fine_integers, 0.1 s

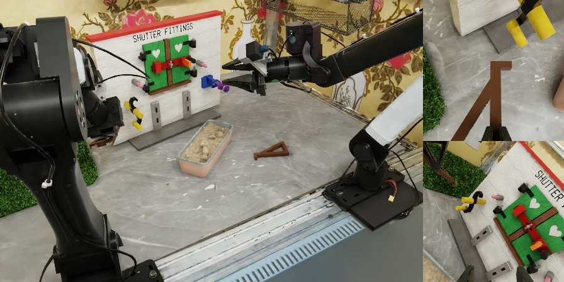R 297 -99 222, 59 79 -16, 66 -35 66, 36. L 320 190 131, 43 -37 -82, -35 -91 22, 9. Camera -355 291 545, 73 -39 -56, -47 -88 0
29661,-9905,22156,-15464,-17058,-19441,3629,31951,18971,13146,27032,-4190,7228,853

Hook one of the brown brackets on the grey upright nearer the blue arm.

27923,-9737,22149,-12929,-18744,-19438,3704,30236,15630,15783,25810,-5893,6813,0
